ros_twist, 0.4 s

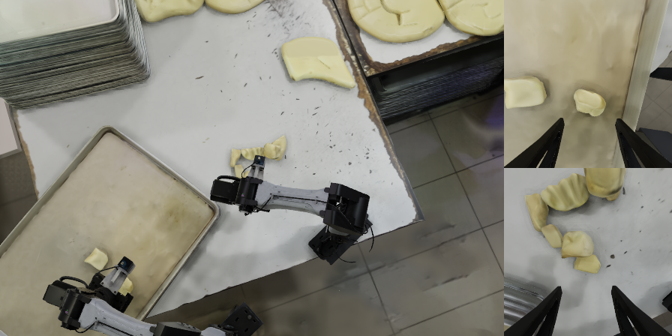R 249 -106 80, 11 -18 -98, -83 -55 1, 71. L 305 350 124, 4 -20 -98, -97 -24 1, 71. Camera 96 46 1459, 15 -15 -98, -68 -73 0

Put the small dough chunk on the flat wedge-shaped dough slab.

right_twist: {linear: {x: 0.011, y: -0.009, z: -0.063}, angular: {x: 0.01, y: 0.00, z: -0.17}}
right_gripper: {position: 0.070}
left_twist: {linear: {x: 0.000, y: 0.000, z: 0.000}, angular: {x: 0.00, y: 0.00, z: 0.00}}
left_gripper: {position: 0.072}
